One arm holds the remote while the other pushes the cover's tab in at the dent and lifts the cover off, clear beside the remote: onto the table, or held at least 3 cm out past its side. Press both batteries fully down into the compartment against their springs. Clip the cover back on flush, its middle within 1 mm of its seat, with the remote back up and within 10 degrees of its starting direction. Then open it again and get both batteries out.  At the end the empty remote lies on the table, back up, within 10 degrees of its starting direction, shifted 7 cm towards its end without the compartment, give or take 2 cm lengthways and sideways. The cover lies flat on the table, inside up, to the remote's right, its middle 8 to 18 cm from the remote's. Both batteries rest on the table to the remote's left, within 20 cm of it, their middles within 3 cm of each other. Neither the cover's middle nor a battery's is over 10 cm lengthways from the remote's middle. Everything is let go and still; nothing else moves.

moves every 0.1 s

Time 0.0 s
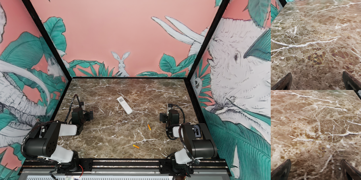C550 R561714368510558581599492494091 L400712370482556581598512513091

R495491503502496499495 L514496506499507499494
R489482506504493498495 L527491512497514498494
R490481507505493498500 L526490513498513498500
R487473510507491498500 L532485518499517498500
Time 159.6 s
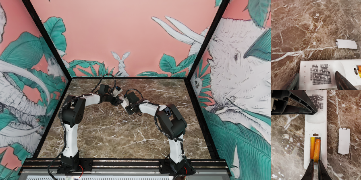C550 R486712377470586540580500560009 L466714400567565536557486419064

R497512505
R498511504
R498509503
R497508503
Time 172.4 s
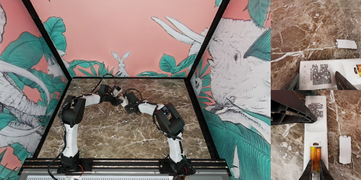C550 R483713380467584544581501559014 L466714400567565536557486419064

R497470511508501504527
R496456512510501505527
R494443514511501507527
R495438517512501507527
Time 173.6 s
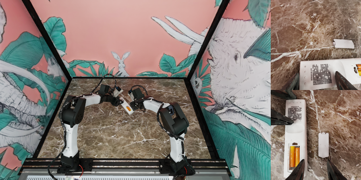C550 R494711385470584544583500556041 L467714399568565534555485418064

R494488531512500507500 L497500504
R493485531513500507500 L497500504
R491482529513500507500 L498500504
R490482527513500507500 L498500503
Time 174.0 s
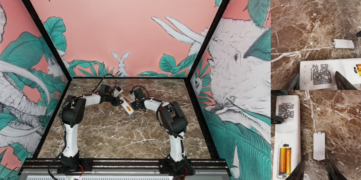C550 R496714387470584544583500555041 L467714399568565534555485418064

R490483526512500507500 L499500503
R491486526512500507500 L499500503
R491487526511500506500 L499500503
R491485525511500506500 L499500503
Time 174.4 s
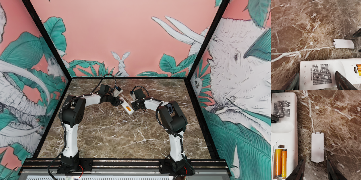C550 R496716388470585544583501555041 L467714399568565534555485418064

R489481524512500506500 L499500503
R488478525513500507500 L499500503
R488477525513501507500 L499500502
R488477524512501507500 L499500502
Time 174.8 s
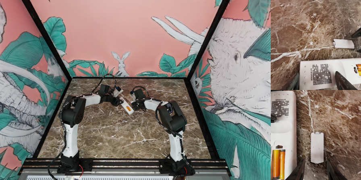C550 R496716388470585544583501555041 L467714399568565534555485418064

R489478524512501507500 L499500502
R489478523512500506500 L499500502
R489478523512500506500 L499500502
R489478523512500506500 L499500502
R489478523512501507500 L499500502
R489478523512501507500 L499500502
R489478523512501506500 L500500502
R489477524512500506500 L499500502
R489477524512500506500 L499500502
R500500500500500500500 L499499502
L499500502
R499498502 L499500502
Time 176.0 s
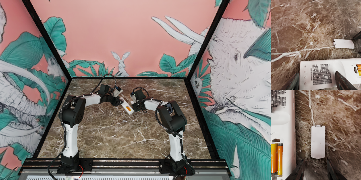C550 R498719386472587540583501556041 L467714399568565534555485418064

R495491510505500503500 L499500502
R495491510505500503500 L499500502
R492489516506500504500 L499500502
R486484526508500505500 L499500502
R483482531510500506500 L499500502
R483482530510500506500 L499500502
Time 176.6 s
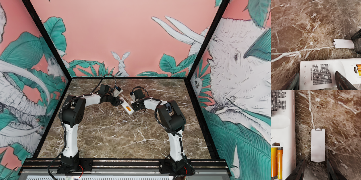C550 R497719387472587540583501556041 L467714399568565534555485418064

R487482525510500505500 L499500502
R488482522510500505500 L499499502
R488482522510500505500 L499500502
R488482522509500505500 L499500502
R489482522510500505500 L499500502
R489482522510500505500 L499499502
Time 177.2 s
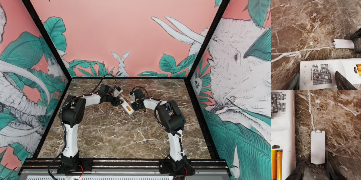C550 R496719388472587540583501556041 L467714399568565534555485418064

R488482522510500505500 L499500502
R488482522510500505500 L499500502
R488482522510501505500 L499500502
R489482522510501505500 L499499502
R489482522510501505500 L499500502
R489482523510501505500 L499500502
R489482523510501505500 L499500502
R500500500500500500500 L499499502
L500500502
L499500502
L499500502
R497493506503500502500 L499500502
R494487511506501503500 L499500502
R494487511506500503500 L499499502
R494487511505500503500 L499499502
R495487511505501503500 L500500502
R494487511505501503500 L499499502
R494487511505500503500 L499499502
R494487511505501503500 L499500502
R495487511505501503500 L499499502
R494487511505500503500 L499499502
R495487511505501503500 L499500502
R494487511506501503500 L499499502
R494487511505500503500 L499499502
R494487511505501503500 L499500502
R495487511505501503500 L499499502
R494487511505500503500 L499500502
R495487511505501503500 L499499502
R494487511505501503500 L499500502
R494487511505500503500 L499500502
R494487511506501503500 L499499502
R494487511505501503500 L499500502
R494487511505501503500 L499500502
R495487512505501503500 L499499502
R495487512505501503500 L499499502
R495487511505501503500 L499500502
R494487511505501503500 L499500502
R494487511505501503500 L499500502
R494487511506501503500 L499500502
R495487511505501503500 L499500502
R496466508506501504500 L499500502
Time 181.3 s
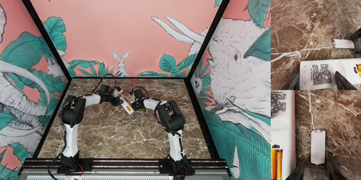C550 R497719388472587540583501556041 L467714399568565534555485418064

R498446505507501504500 L499500502
R497437505508500504500 L499499502
R494428512511501506500 L499500502
R488436524514501508500 L499500502
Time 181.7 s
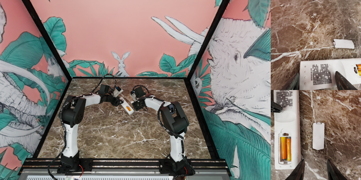C550 R499711384474589537583501556041 L467714399568565534555485418064

R485449530515501509500 L499500502
R485468531515501508500 L499499502
R485477530514502508500 L499500502
R484481532515502508500 L499500502
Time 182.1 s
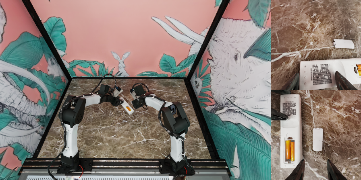C550 R498708386472588539583501556041 L467714399568565534555485418064

R484484532514502508500 L499500502
R486485530514502508500 L499500502
R487485527512502507500 L499500502
R488485525512501507500 L499500502
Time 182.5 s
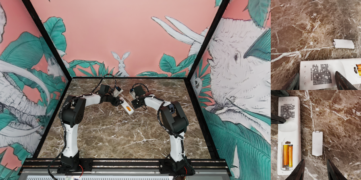C550 R497710387472587540583501556041 L467714399568565534555485418064

R488487524511501506500 L499500502
R489488523510501506500 L499499502
R489487522510501506500 L499500502
R489484522510501506500 L499499502
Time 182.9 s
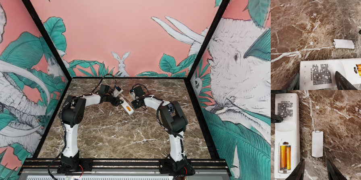C550 R497712387472588539583501556041 L467714399568565534555485418064

R488482523511501506500 L499500502
R488481523511501506500 L499500502
R488481523511501506500 L499499502
R488480523511501506500 L499499502
R488480523511501506500 L500499502
R488480523511501506500 L499500502
R489480523511501506500 L499500502
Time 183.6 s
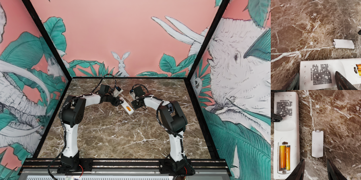C550 R497712387472588539583501556041 L467714399568565534555485418064

R489480523511501506500 L499500502
R489480523511501506500 L499500502
R489480522511501506500 L499499502
R489481521511501506500 L499500502
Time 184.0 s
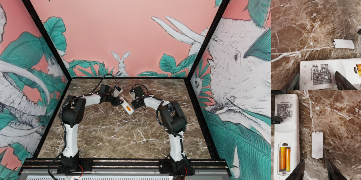C550 R496712388472587540583501556041 L467714399568565534555485418064

R490481521510501506500 L499500502
R490482520510501505500 L499500502
R490482519509501505500 L499500502
R490482519509501505500 L499500502
R491482520509501505500 L499499502
R491482519509501505500 L499499502
R491482519509501505500 L499499502
R490481519510501505500 L499500502
R490482519509501505500 L499500502
R491482519509501505500 L499500502
R491481520510501505500 L499500502
R500500500500500500500 L499500502
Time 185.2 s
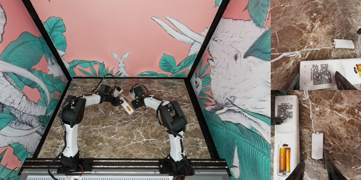C550 R496712388472587540583501556041 L467714399568565534555485418064

L499500502
L499499502
R497496506503500502500 L499500502
R496494509504500502500 L499500502
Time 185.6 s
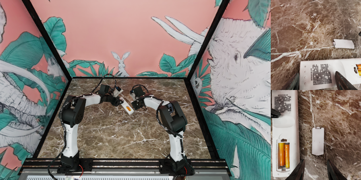C550 R498714386474589537583501556041 L467714399568565534555485418064

R495494509505500502500 L499500502
R495494509505500503500 L499500502
R495493509505500503500 L499500502
R495493510505500503500 L499500502
R494492511505500503500 L499500502
R494491511505500503500 L499499502
R491491516508500504500 L499500502
R486489526512500507500 L499500502
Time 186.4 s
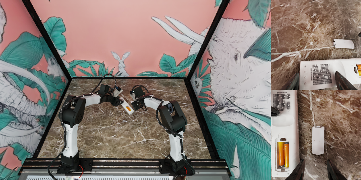C550 R498714386474589537583501556041 L467714399568565534555485418064

R483488532515500508500 L499500502
R485487529513500507500 L499500502
R488486523511500506500 L499499502
R490484519510500505500 L499500502
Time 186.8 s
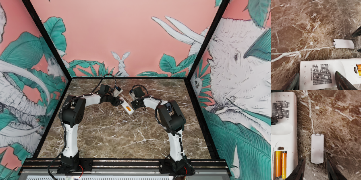C550 R496715389471587541583501556041 L467714399568565534555485418064

R491484518509500505500 L499499502
R492485516509500505500 L499500502
R492485515508500504500 L499500502
R492486515508500504500 L499499502
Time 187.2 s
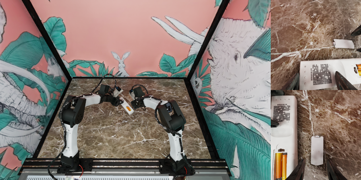C550 R495715390471586542583501556041 L467714399568565534555485418064

R493486514507500504500 L499499502
R493486515507500504500 L499500502
R493486514507500504500 L499500502
R493486514508500504500 L499500502
R493486514508500504500 L499500502
R493486514507500504500 L499499502
R493486514507500504500 L499500502
R493486514507500504500 L499500502
R493486514507500504500 L499500502
R493486514507500504500 L499500502
R493488513507500504500 L499500502
R494491512507500504500 L500500502
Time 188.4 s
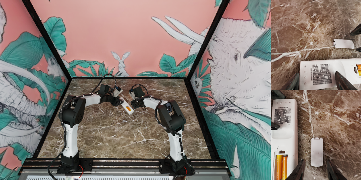C550 R495714391470585544583500556041 L467714399568565534555485418064

R495493510506500503500 L499500502
R496494507504500502500 L499500502
R498496505503500501500 L499500502
R498497504 L499500502
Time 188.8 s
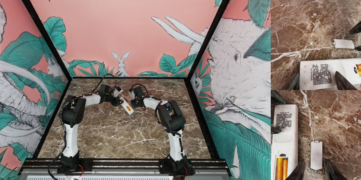C550 R494713392469583546583500556041 L467714399568565534555485418064

R498497504 L499500502
R498497504 L499499502
R498497504 L499499502
R498497504 L499499502
R499498503 L499500502
R500499502 L499500502
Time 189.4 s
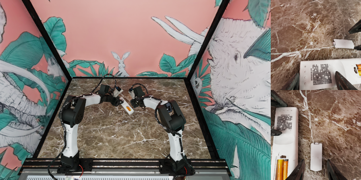C550 R494713393468582547583500556041 L467714399568565534555485418064

L499499502
L499499502
L499499502
L499500502
L499500502
R499497504502500501500 L499500502
R497494507504500502500 L499500502
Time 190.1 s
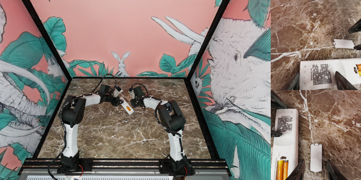C550 R493712393468582548583500556041 L467714399568565534555485418064

R497499506503500501500 L499500502
R498505503 L499499502
R500511501499500499500 L499500502
R502515499497500498500 L500500502
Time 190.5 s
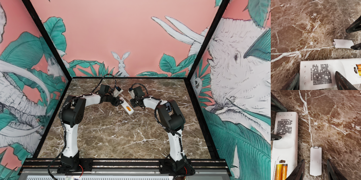C550 R493713394467581549583500556041 L467714399568565534555485418064

R502514498497500498500 L499500502
R501511498 L499500502
R501508499498500499500 L499499502
R501509499 L499500502
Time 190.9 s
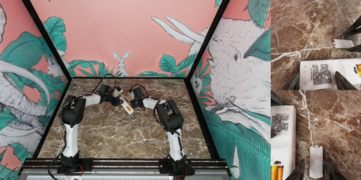C550 R493716394468582547583500556041 L467714399568565534555485418064

R501510498498500498500 L499499502
R501510498 L499499502
R501507499 L499500502
R502504500 L499500502
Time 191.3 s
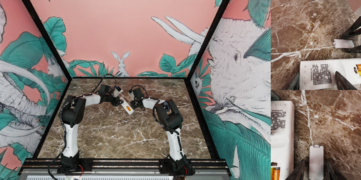C550 R493718394469583546583500556041 L467714399568565534555485418064

R502504499 L499500502
R502504499 L499499502
R502504499 L499500502
R502504499 L499500502
R502504499 L499500502
R502504499 L499500502
R501504499 L499499502
R501503498 L499499502
R501503498 L499500502
R501504498 L499500502
R501504498 L499500502
R501502499499500500493 L499499502
R500500500500500500493 L499499502
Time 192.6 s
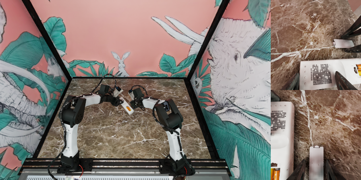C550 R493718394468583546583500556037 L467714399568565534555485418064

R500500500500500500486 L499500502
R500500500500500500486 L499500502
R501500500500500500486 L500499502
R500500500500500500486 L499500502
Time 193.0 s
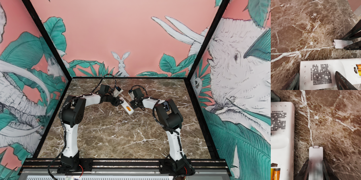C550 R493718394468583546583500556024 L467714399568565534555485418064

R500500499500500500493 L499499502
R500500499500500500493 L499499502
R500500500500500500493 L499500502
L499500502
L499500502
L499500502
L499499502
L499500502
L499499502
R499486502502500501490 L499499502
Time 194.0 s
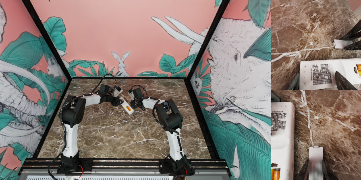C550 R493718394468583547583500556024 L467714399568565534555485418064

R498472504504500502490 L499500502
R497459506507500503490 L499500502
R496445509509500505490 L499500502
R494441505509500505490 L499500502
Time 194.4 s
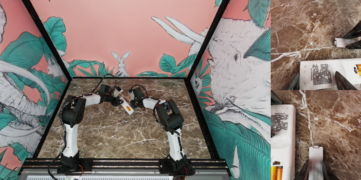C550 R493715394468582548583500556024 L467714399568565534555485418064

R493442500509499506490 L499500502
R486449487510498507490 L499500502
R480457475511497508490 L500499502
R481467476510497507490 L499500502
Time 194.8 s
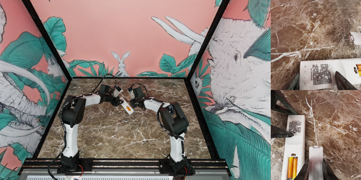C550 R491706389464578552581499558024 L467714399568565534555485418064

R476470478512498510490 L499500502
R476470484514499512490 L500499502
R481471489512500511490 L499499502
R483476496509500509490 L499499502
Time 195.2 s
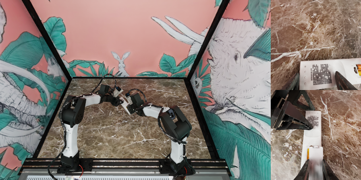C550 R485707381459573554579499561024 L467714399568565534555485418064

R488481504507501507490 L499500502
R493489504505502505490 L500499502
R494495501503501503490 L499500502
R494496501502501503490 L499500502
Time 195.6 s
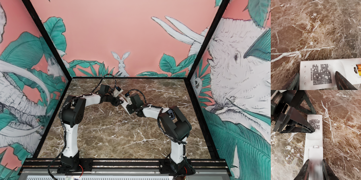C550 R484706381458571556579499561024 L467714399568565534555485418064

R494495501502501503490 L499499502
R495495502502501503490 L499500502
R496498501501501502490 L499499502
R496500501 L499500502
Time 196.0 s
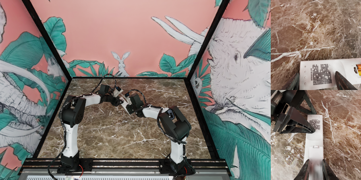C550 R484707381458571556579499561024 L467714399568565534555485418064

R496503500500501501490 L499500502
R496504500 L499500502
R496503500500501501490 L499500502
R496501500 L499500502
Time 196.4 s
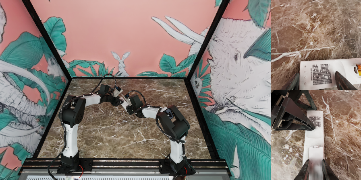C550 R484710381459573555579499561024 L467714399568565534555485418064

R496498501 L499500502
R496496501 L499500502
R495495501 L500499502
R495495501 L499500502
R495495501 L499500502
R496495501 L499500502
R496495501 L499500502
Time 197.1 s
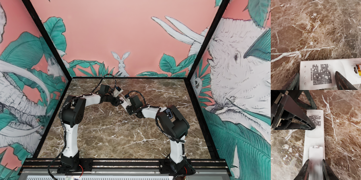C550 R484710381459572555580499560024 L467714399568565534555485418064

R496495501 L499500502
R497495501 L499500502
R497495501 L499500502
R497496501 L499500502
R497496501 L499499502
R497496501 L499500502
R497496501 L499500502
R497496501 L499500502
R498496501 L499500502
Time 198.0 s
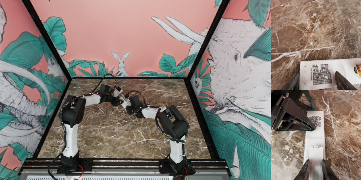C550 R484710381458572556580500560024 L467714399568565534555485418064

R498497501 L499499502
R499497501 L499500502
R499497500 L499500502
R499497500 L499499502
R499497500 L499499502
R500498501 L499499502
R500498501 L499499502
R500498501 L499500502
R500498501 L499500502
R500498501 L499499502
R500498501 L499499502
R499501500499500499490 L499500502
R499504500498501498490 L499500502
R499504500498501498490 L499500502
R498504500 L499500502
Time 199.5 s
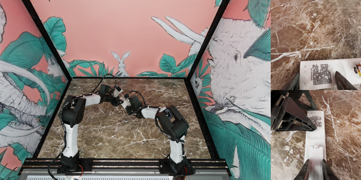C550 R483711380459572556580500560024 L467714399568565534555485418064

R499502500 L499500502
L499500502
R499499501 L499499502
L499499502
L499500502
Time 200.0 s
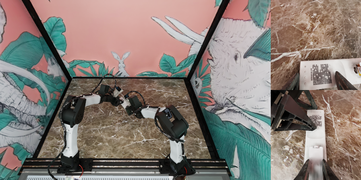C550 R483711381459572556580500559024 L467714399568565534555485418064

L499500502
L499500502
R500502499 L499499502
L499499502
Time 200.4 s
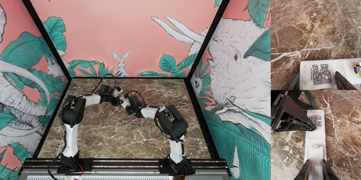C550 R483711381460573555580500559024 L467714399568565534555485418064

L499499502
L499500502
L499500502
L499499502
R500500500 L499499502
R500502500 L499500502
R500503500499500500490 L499500502
R500504500 L499499502
R500503500 L499499502
